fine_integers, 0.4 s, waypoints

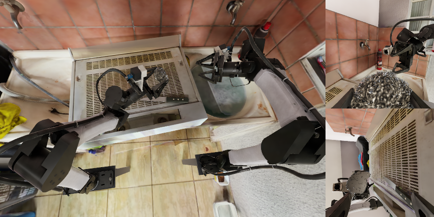R 385 -216 269, 38 84 -38, -2 -40 -92, 84. L 358 -40 285, 44 -87 23, -90 -44 5, 70. Camera 47 9 722, 36 -9 -93, -12 -99 5
38549,-21607,26941,-19582,2722,-3734,8352,35791,-4029,28469,13385,-7772,16461,7039

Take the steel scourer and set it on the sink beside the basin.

37081,-13619,29975,-17414,4018,-570,8400,35167,-6561,29645,12108,-8283,16122,6726
